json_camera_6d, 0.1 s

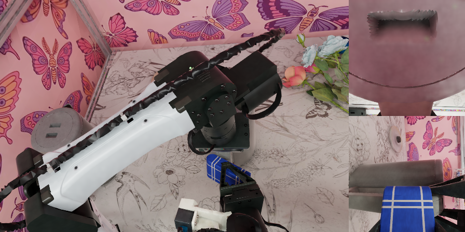R 102 118 503, -15 -60 79, -10 -78 -61, 51. L 100 55 528, 26 35 90, 96 -3 -26, 34. Camera 700, -23 -52 -82
{"right": {"position": [0.102, 0.118, 0.503], "rotation": [-0.983, 0.173, -0.060, -0.100, -0.783, -0.614], "gripper": 0.051}, "left": {"position": [0.100, 0.055, 0.528], "rotation": [0.065, -0.937, 0.343, 0.965, -0.028, -0.262], "gripper": 0.034}}

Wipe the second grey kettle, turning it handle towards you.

{"right": {"position": [0.122, 0.141, 0.550], "rotation": [-0.987, 0.155, -0.033, -0.111, -0.826, -0.552], "gripper": 0.010}, "left": {"position": [0.099, 0.062, 0.526], "rotation": [0.079, -0.921, 0.381, 0.965, -0.026, -0.261], "gripper": 0.000}}
